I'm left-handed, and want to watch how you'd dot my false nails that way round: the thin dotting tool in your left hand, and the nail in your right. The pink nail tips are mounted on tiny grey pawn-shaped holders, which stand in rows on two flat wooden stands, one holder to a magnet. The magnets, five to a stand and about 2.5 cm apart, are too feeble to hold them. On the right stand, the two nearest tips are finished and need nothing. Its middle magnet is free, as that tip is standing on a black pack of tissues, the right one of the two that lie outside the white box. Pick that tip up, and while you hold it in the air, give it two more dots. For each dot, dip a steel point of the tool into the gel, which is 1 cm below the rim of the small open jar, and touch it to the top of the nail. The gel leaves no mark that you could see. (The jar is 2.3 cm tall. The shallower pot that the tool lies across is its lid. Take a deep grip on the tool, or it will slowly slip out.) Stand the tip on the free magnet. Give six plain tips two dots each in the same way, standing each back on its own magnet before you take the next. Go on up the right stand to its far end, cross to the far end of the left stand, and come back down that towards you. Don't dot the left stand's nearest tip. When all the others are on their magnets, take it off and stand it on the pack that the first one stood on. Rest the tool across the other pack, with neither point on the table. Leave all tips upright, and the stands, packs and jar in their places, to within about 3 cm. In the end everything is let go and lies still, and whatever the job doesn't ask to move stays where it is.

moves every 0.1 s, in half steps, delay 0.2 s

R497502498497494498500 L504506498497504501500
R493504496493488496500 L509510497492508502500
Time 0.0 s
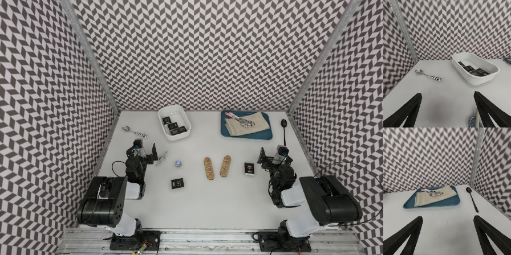C551 R597690368514511598599506485092 L440689377498514599600501502092

R482508491487472491494 L522526493481520504490
R475510483478458486494 L535536487472530506490
R458522477467434478489 L547546483463544509484
R439538472454414472492 L557558483453554512488
R422552470443396467487 L562562483451558513485
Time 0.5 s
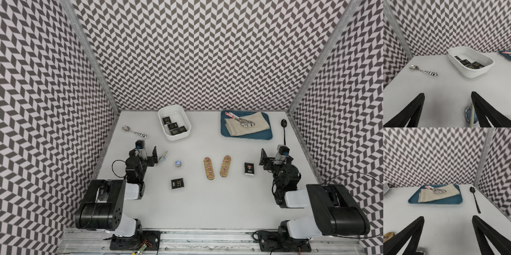C551 R596689367500517599600501500083 L444695375509526596600502491077

R409558464437384465491 L565566478451558513491
R405564451434382469487 L555560474456552509490
R408568436433384470492 L548554474461544508494
R418572429437396475491 L534544477471534505495
R428566424441408480494 L527532482478526505500
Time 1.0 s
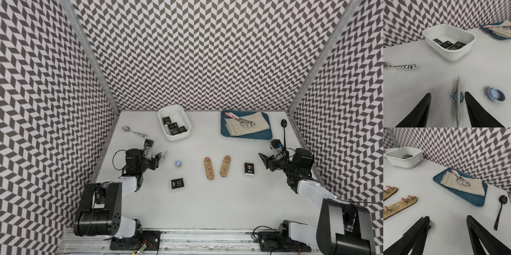C551 R585692367455550574580487558063 L453704373532551580592502461057

R442562428456430487494 L518518488486518503500
R449556435467444492500 L512506496494512501500
R465544448478464497500 L509498501498508499500
R476528467487476501500 L508496503498506499500
R485510483493486503500 L507496504
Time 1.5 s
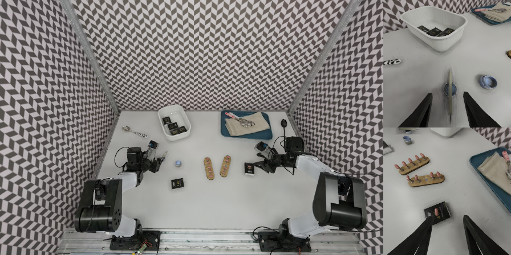C551 R577705359440572535549499587056 L455708370538559571589500453055

R488500492497490505500 L507494504
R488496492497494505500 L506494506
R489494495497494505500 L503496502
R489494495497496505500
R489494495497496505500
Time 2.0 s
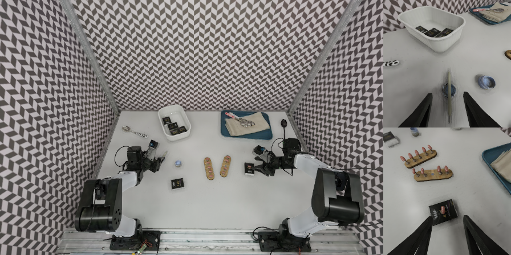C551 R577707358439573532546499589056 L456708371539559570588499452055

R489494495497496505500
R491496496497496505500
R494498498
hold
hold
